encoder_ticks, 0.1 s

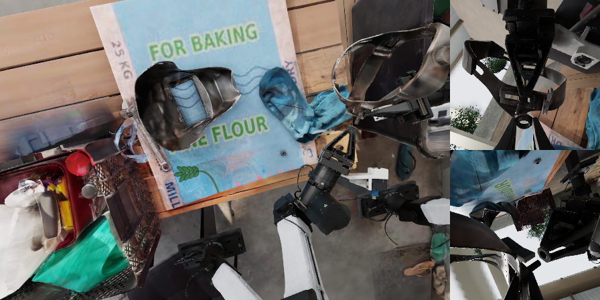R joints 4 115 89 -71 -72 105, 350 -124 183, -10 95 -31, -94 1 35, 10. L joints -58 112 43 73 -21 63, 312 -80 175, 79 -60 6, -24 -41 -88, 19. Camera 432 235 623, -19 -6 -98, -23 -97 10
2095,3354,3060,1243,1229,3238,10,1384,3324,2541,2873,1808,2761,19

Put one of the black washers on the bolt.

2104,3356,3056,1245,1228,3240,0,1391,3324,2539,2874,1817,2761,16
